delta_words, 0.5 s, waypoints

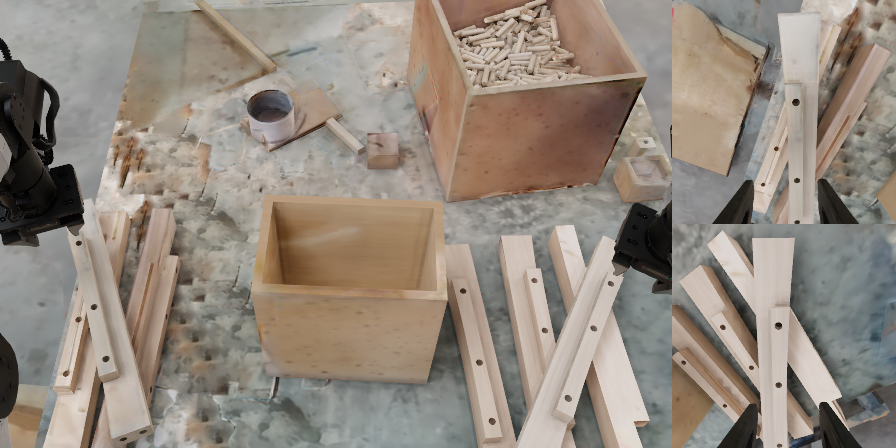R 366 701 448, -1 99 15, 88 8 -48, 44. L -354 697 509, -7 99 15, 93 1 36, 45. Camera 882, 0 80 60, 100 0 0

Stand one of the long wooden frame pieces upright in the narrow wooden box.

R right 6 down 38 away 37 cw 1 tipright 1 close 1 L left 6 down 37 away 40 tipaway 1 ccw 1 tipleft 1 close 1
